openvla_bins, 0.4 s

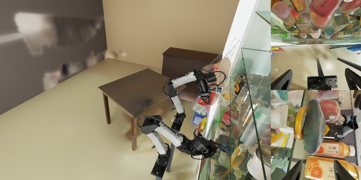R 525 374 975, 95 4 32, 21 -82 -53, 54. L 592 80 1230, 42 87 26, -48 46 -75, 94. Camera 1160, 0 -84 -54

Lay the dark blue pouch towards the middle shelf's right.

128 128 128 128 128 127 145 128 128 128 128 128 128 255
